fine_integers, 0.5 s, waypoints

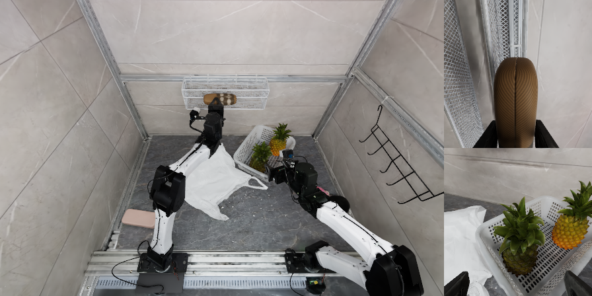R 352 -179 233, 89 32 -33, 34 -94 0, 92. L 590 92 388, 99 0 16, -16 -1 99, 34. Camera -120 68 897, 65 0 -76, 0 -100 1
35171,-17893,23350,-23711,-4114,-16905,9199,59011,9160,38779,10962,10843,12875,3422

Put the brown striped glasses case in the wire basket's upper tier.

35171,-17893,23350,-23711,-4114,-16905,9292,59389,9439,38165,11139,11082,12809,0
